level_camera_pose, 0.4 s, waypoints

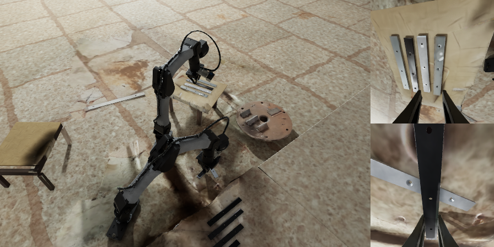R 108 1085 711, -3 100 -2, 75 1 -66, 21. L 63 839 1148, 12 98 16, -51 19 -84, 35. Camera 1112, 0 72 69, 100 0 0
R527771428497600498575501434021 L516710537512598516449519416035

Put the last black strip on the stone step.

R532752422500600500575500434000
